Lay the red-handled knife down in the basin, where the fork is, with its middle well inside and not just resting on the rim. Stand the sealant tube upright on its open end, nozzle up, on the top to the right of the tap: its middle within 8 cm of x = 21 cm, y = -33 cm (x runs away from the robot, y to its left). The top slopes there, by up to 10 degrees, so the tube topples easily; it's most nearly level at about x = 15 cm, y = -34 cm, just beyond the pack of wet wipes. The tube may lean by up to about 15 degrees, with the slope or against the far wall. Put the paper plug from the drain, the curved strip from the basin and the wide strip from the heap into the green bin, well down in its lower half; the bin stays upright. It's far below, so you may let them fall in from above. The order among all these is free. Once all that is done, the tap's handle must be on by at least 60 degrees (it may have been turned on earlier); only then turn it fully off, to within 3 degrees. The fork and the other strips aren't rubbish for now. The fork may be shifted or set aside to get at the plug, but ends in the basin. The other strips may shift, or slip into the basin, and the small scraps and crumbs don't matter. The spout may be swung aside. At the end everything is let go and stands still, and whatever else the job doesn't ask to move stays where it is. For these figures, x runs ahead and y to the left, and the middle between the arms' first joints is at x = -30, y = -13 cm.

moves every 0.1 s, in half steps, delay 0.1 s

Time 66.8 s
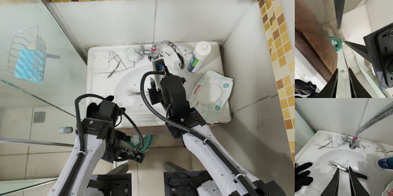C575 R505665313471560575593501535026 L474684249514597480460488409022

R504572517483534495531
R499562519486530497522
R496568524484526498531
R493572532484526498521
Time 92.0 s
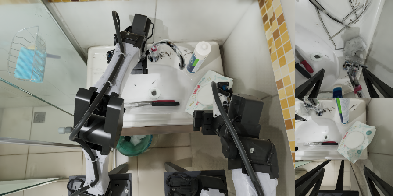C575 R549654280497587549600501505090 L493681339508595529497471596088

hold
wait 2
L502504501
L502510501
L503516499
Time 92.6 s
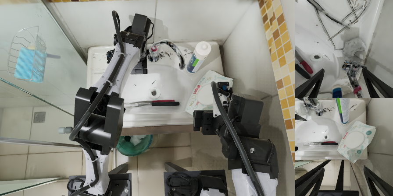C575 R549654280497587549600501505090 L493682340508595530497470595088

L504520495
L503520497
L505524498
L504526500
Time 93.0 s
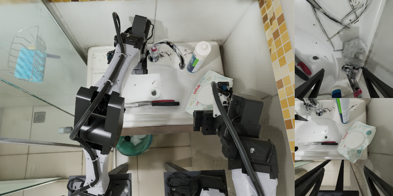C575 R549654280497587549600501505090 L493683340508595531496469595088

L504530500
L504530502
L504532502
L503528499
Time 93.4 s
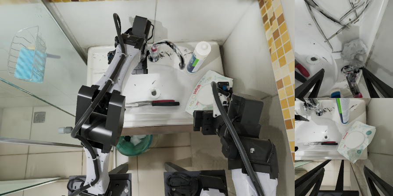C575 R549654280497587549600501505090 L493685341507595532496469595088

L503522497
L504518495
L504516495
L504516495
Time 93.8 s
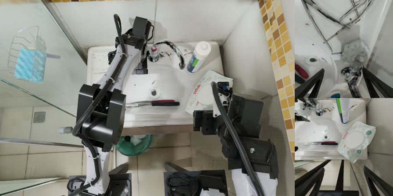C575 R549654280497587549600501505090 L493686342507595532496469595088

L504514495
L504514495
L504510495
L503504497
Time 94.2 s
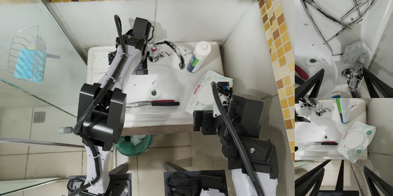C575 R549654280497587549600501505090 L493688342507595530496470595088

L505498498
L504494500
L504494502
L504494502
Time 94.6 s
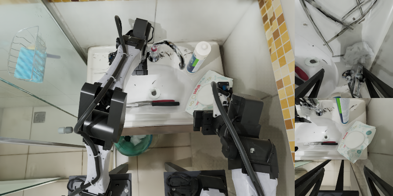C575 R549654280497587549600501505090 L493689341507595530496470595088

L502494501
L502494501
L502494501
L502494501
L502494501
L502486505504502500500
L502478510507502499500
L502468512510502498500
L501458513512502496500
L501446513514502497500
L501432513517502496500
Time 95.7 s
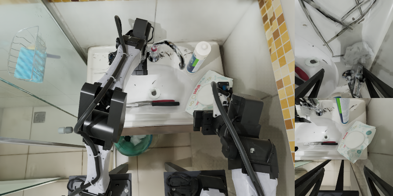C575 R549654280497587549600501505090 L493689341507595530497470595088

L501420513517500496500
L499410513519500497500
L497418497506498500500
L499428487499498502500
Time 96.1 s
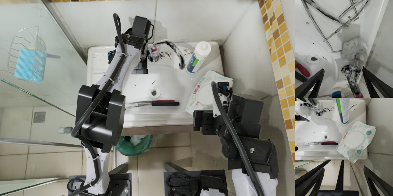C575 R549654280497587549600501505090 L494684340508595530498470595088

L502436496
L502446501504496500500
L501452498502494501500
L502454501502494501500
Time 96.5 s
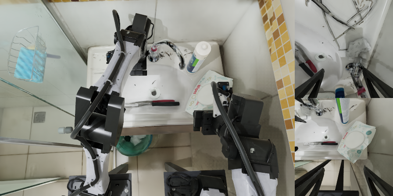C575 R549654280497587549600501505090 L493681336506597522498478598088

L505464504502494501500
L504476506502496501500
L506490507502496501500
L505504504497496501500
